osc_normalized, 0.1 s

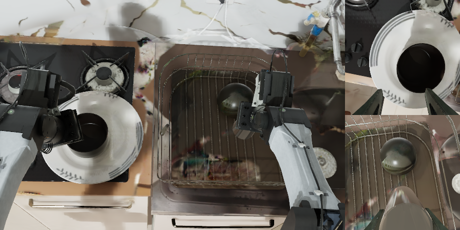R 403 -259 137, 50 -6 -86, -12 -99 0, 53. L 326 202 177, 37 -2 -93, 27 -96 13, 60. Camera -14 2 915, 47 -6 -88, -1 -100 7

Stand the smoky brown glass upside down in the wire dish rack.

[-0.001, 0.001, 0.002, 0.007, -0.006, 0.005, 0.21, 0.002, -0.001, 0.004, 0.001, -0.003, 0.000, -0.31]
